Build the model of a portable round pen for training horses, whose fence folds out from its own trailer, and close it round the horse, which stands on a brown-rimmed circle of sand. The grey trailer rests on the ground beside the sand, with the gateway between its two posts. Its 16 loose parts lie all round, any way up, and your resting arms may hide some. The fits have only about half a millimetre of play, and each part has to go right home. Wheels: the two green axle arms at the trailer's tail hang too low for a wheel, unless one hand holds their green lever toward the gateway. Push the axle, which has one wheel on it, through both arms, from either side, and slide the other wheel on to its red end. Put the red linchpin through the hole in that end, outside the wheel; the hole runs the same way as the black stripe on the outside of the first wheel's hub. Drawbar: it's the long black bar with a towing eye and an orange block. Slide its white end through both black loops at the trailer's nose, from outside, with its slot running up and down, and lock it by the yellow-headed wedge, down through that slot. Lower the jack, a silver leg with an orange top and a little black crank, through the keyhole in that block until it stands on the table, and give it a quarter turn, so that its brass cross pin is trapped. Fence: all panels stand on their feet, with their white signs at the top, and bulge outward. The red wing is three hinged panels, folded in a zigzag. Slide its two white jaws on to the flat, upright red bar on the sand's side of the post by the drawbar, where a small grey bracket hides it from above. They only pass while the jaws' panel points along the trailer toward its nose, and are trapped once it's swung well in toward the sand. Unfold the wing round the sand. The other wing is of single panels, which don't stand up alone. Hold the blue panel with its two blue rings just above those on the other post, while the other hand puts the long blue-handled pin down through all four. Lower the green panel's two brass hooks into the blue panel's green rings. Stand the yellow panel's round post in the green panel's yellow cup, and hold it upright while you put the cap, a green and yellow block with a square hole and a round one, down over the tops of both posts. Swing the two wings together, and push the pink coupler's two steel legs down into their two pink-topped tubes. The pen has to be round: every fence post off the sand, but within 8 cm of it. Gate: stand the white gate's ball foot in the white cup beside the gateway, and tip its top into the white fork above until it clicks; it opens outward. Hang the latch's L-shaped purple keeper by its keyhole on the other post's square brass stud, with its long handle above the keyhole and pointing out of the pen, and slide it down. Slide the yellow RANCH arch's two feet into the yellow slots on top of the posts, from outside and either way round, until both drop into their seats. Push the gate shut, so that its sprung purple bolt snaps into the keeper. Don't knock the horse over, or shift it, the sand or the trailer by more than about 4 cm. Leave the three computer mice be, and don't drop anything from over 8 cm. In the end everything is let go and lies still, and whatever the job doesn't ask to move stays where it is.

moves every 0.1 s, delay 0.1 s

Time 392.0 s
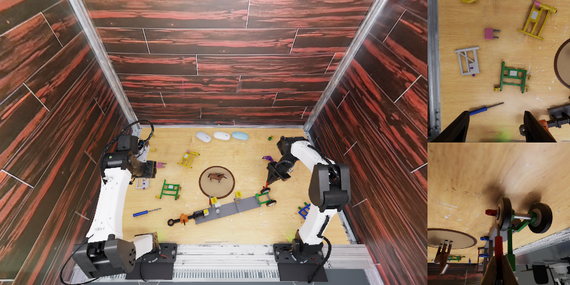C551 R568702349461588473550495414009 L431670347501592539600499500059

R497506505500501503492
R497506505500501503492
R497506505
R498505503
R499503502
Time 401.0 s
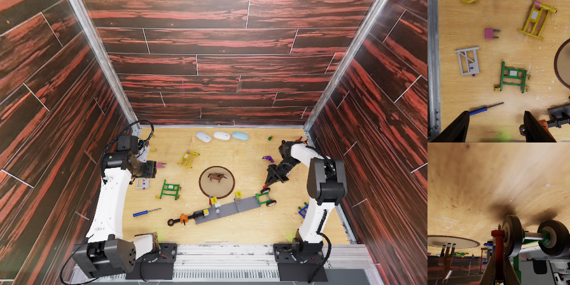C551 R568712352452583473549500413018 L431670347501592539600499500059

R500496494
R500494492497500500500
R500494492497500500500
R500494492497500500500
R500494493
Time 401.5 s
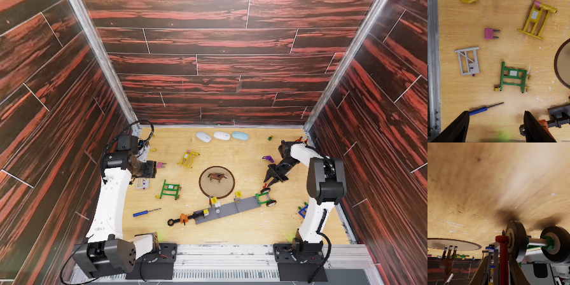C551 R568713353452584473550501413025 L431670347501592539600499500059

R500495495
R500496497
R500496499
R500496501
R500497502
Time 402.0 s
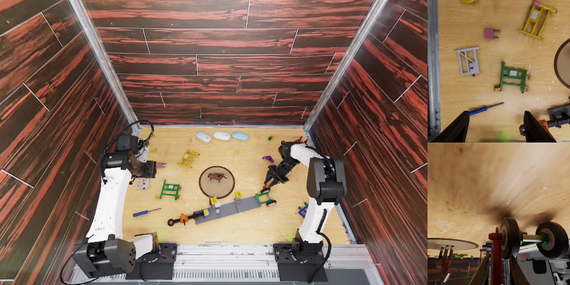C551 R568712351452583471550498413025 L431670347501592539600499500059

R500498502
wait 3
R505494501501498500500
R509488500501495501500
R521482501509487501521
R531479504517479502521
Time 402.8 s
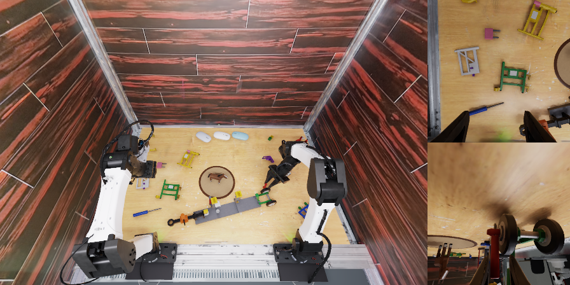C551 R569710350453583470552499415030 L431670347501592539600499500059

R545484497527468500511
R554490491534458499500
R557498478535450496500
R559505473535445493500
R556510469532442490500
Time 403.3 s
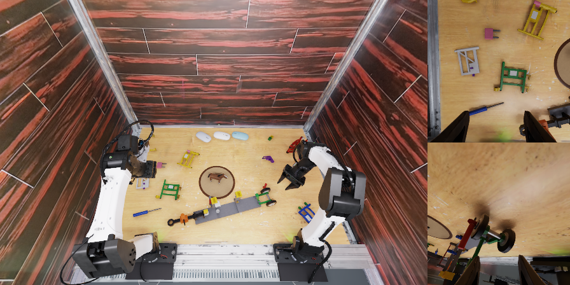C551 R586704345462591483580523444045 L431670347501592539600499500059

R555512469530441487500
R551514467526440485500
R549515466522440483500
R544517464517442482500
R540518463512445481500
